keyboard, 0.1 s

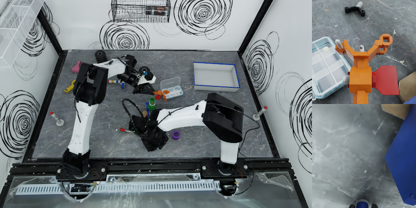R 15 840 301, -1 100 0, 85 1 52, 18. L 2 791 572, 84 48 -26, -31 3 -95, 13. Camera 860, 2 85 53, 100 -3 0

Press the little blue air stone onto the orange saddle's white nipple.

R> d1 r2 x17 L> x13
